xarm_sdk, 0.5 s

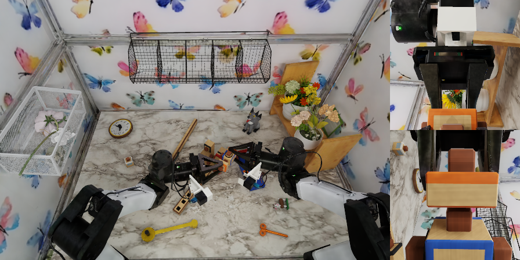R 325 -65 229, 32 94 -6, 8 4 100, 31. L 269 -17 233, 15 -99 2, -7 -3 -100, 30. Camera -120 62 867, 65 0 -76, -1 -100 0
right.set_servo_cartesian([324.5, -64.9, 229.3, 93.6, -3.4, 160.8])
right.set_gripper_position(276)
left.set_servo_cartesian([269.1, -16.7, 232.5, -88.9, -4.3, -171.2])
left.set_gripper_position(274)

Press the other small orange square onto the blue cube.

right.set_servo_cartesian([324.3, -64.8, 229.5, 93.6, -3.4, 160.9])
right.set_gripper_position(136)
left.set_servo_cartesian([271.6, -18.8, 230.8, -89.1, -4.2, -171.2])
left.set_gripper_position(136)
